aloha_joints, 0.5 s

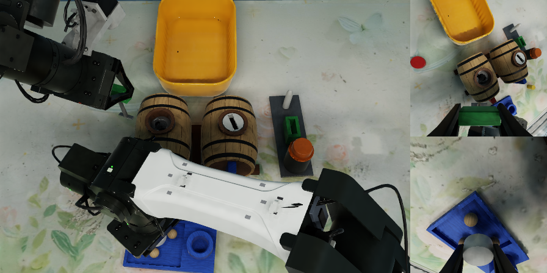R joints 65 130 108 -68 0 16, 193 90 44, 0 -1 -100, 75 -66 0, 34. L joints -17 93 89 -59 18 1, 354 136 225, 31 -44 -84, -44 -85 28, 44. Camera 11 4 730, 46 0 -89, 0 -100 0
[-0.304, 1.629, 1.553, -1.026, 0.323, 0.019, 0.48, 1.126, 2.276, 1.885, -1.179, 0.009, 0.273, 0.37]

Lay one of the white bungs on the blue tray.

[-0.304, 1.629, 1.553, -1.026, 0.323, 0.019, 0.00, 1.129, 2.284, 1.815, -1.093, 0.017, 0.275, 0.00]
